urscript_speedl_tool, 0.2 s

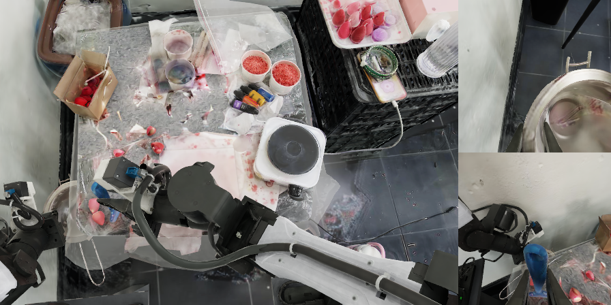R -161 508 81, -95 27 17, 22 17 96, 16. L -353 733 70, -12 82 57, 97 -2 23, 19. Camera 682, 5 96 29, 100 -5 0

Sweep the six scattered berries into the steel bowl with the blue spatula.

speedl(in_tool([-0.001, 0.001, 0.001, 0.00, 0.00, 0.00]), a=5) # right
rq_move(255) # right
speedl(in_tool([0.000, 0.000, 0.000, 0.00, 0.00, 0.00]), a=5) # left
rq_move(253) # left
